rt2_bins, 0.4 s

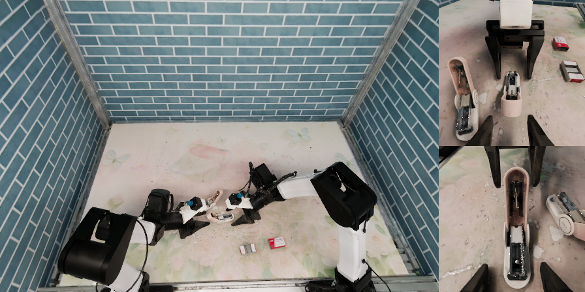R 252 13 13, -23 78 -58, 96 27 -2, 56. L 231 111 49, 25 -86 -44, -96 -28 1, 39. Camera -142 87 880, 64 -3 -77, -3 -100 2

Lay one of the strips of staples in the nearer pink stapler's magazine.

0 124 114 140 124 129 126 102 121 128 158 138 174 145 146
